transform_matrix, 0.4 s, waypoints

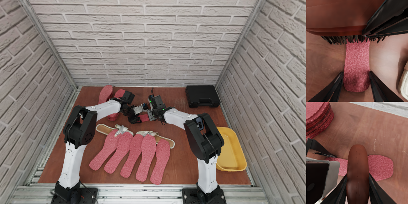R 454 -61 65, 58 26 -77, 39 -92 -2, 43. L 443 34 15, 16 -46 -87, -95 -30 -2, 56. Camera -52 -57 802, 63 -1 -78, 0 -100 1
right matrix: 0.719 0.386 0.578 0.454 0.289 -0.922 0.257 -0.061 0.632 -0.018 -0.775 0.065; gripper: 0.043
left matrix: 0.256 -0.953 0.160 0.443 -0.836 -0.301 -0.458 0.034 0.485 -0.016 -0.874 0.015; gripper: 0.056

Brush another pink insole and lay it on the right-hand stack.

right matrix: 0.730 0.370 0.574 0.451 0.295 -0.929 0.223 -0.062 0.616 0.006 -0.788 0.035; gripper: 0.028
left matrix: 0.255 -0.954 0.159 0.442 -0.836 -0.300 -0.460 0.034 0.486 -0.016 -0.874 0.015; gripper: 0.045
